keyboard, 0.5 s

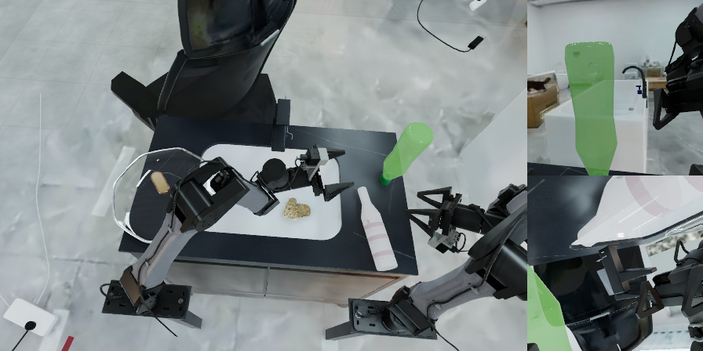R 407 734 332, -75 45 49, -65 -34 -68, 91. L 222 694 415, 96 -24 11, 12 4 -99, 91. Camera 864, 2 87 49, 100 -2 0

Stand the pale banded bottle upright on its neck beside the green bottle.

R> a26 r10 s6 i20 q29 l30
